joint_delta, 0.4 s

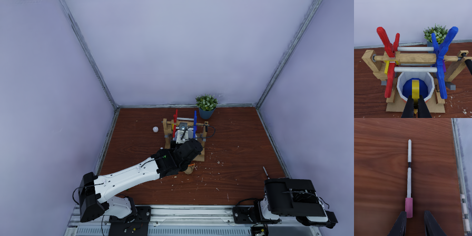R joints -97 74 23 -40 -43 -103, 99 -460 32, 69 -6 -72, 6 -99 14, 27. L joints -63 81 72 -31 -50 -33, 280 38 288, 91 -8 -41, -9 -100 0, 8. Camera -104 50 895, 64 3 -77, 1 -100 -3

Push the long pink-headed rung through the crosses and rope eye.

R522523472557496526501 L500500500500500500492
